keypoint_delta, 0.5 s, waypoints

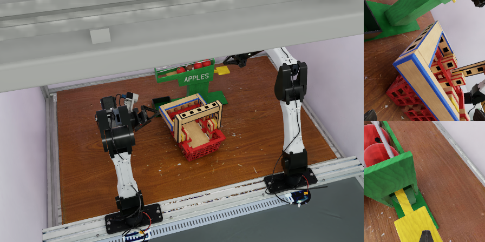R 205 949 1211, -72 67 19, 23 -3 97, 0. L -107 1036 962, 85 26 46, 43 -84 -32, 89. Camera 1164, 1 74 67, 100 -1 0

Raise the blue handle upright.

R501509498505506497506507497 L500500500502497498498505501
